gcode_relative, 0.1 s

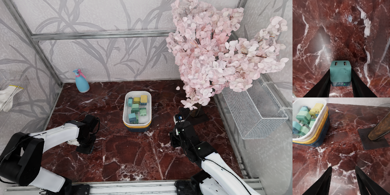R 240 -226 128, 70 12 -71, 18 -98 1, 57. L 217 253 21, 3 16 -99, 98 -21 0, 42. Camera -122 -76 873, 63 0 -78, -3 -100 -2

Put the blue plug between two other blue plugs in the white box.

T1 G91 G1 X0.0 Y0.0 Z0.0 A0.0 B0.0 C0.0 S56.7
T2 G91 G1 X0.0 Y0.0 Z0.0 A0.0 B0.0 C0.0 S0.0
